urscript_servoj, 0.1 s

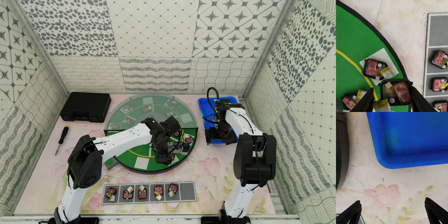R joints -2 104 81 -66 -1 -2, 336 -314 91, -1 1 -100, 0 -100 -1, 90. L joints -52 123 105 -62 9 37, 261 -70 85, -4 -23 -97, -100 0 4, 52. Camera -110 -61 874, 63 -1 -77, -1 -100 1
servoj([-0.0293, 1.8189, 1.4171, -1.1593, -0.0154, -0.0347]) # right
rq_move(3) # right
servoj([-0.9078, 2.1407, 1.8265, -1.0786, 0.1578, 0.6522]) # left
rq_move(111) # left

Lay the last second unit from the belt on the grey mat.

rq_move(1) # right
servoj([-1.0093, 2.0991, 1.7630, -1.0020, 0.1228, 0.5183]) # left
rq_move(180) # left
